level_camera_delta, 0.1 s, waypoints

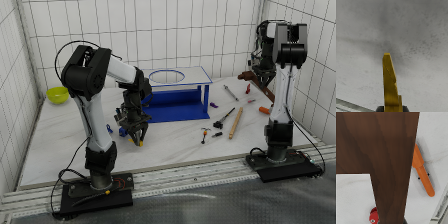R 407 538 1186, 0 100 0, 94 0 35, 12. L -107 631 912, 10 99 -12, 71 1 71, 13. Camera 685, 0 49 87, 100 0 0

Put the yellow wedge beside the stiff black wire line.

R500500500501499500488 L573499511500491500487
